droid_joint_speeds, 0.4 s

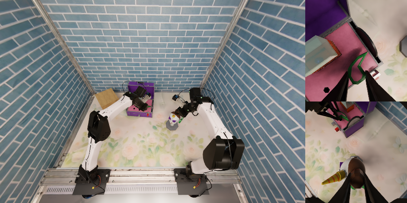R joints -1 90 82 -60 -24 -45, 358 -246 194, 35 40 -85, 75 -67 -1, 28. L joints -33 131 120 -54 4 5, 455 -3 108, 32 -29 -90, -63 -78 3, 36. Camera -54 -58 801, 64 -1 -77, -1 -100 1

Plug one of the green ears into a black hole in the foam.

[0.00, 0.00, 0.00, 0.00, 0.00, 0.00, 0.80, 0.00, 0.00, -0.09, 0.09, 0.00, 0.00, 0.73]
